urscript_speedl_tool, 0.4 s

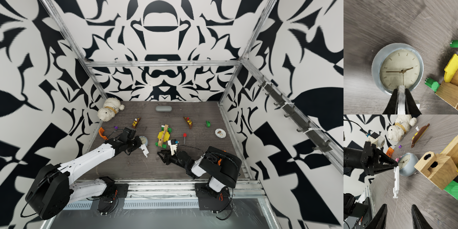R -68 715 252, -87 23 44, 46 71 53, 34. L -224 731 322, 22 88 43, 83 -40 39, 8. Camera 801, 0 78 63, 100 -1 0

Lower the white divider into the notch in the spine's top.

speedl(in_tool([0.000, 0.000, 0.000, 0.00, 0.00, 0.00]), a=5) # right
rq_move(158) # right
speedl(in_tool([-0.055, 0.032, 0.010, -0.23, -0.08, -0.17]), a=5) # left
rq_move(255) # left
